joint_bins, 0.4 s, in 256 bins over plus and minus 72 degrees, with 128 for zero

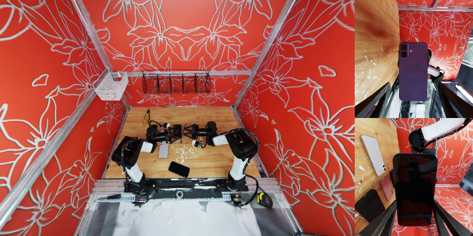R joints 23 107 44 63 -65 -90, 319 -9 169, 5 100 -1, 1 1 100, 71. L joints -16 98 31 66 64 -90, 294 54 171, 15 -99 0, 2 0 100, 92. Camera -142 51 867, 65 0 -76, -1 -100 -1

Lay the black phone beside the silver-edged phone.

128 128 128 126 128 127 160 128 128 128 128 128 128 254
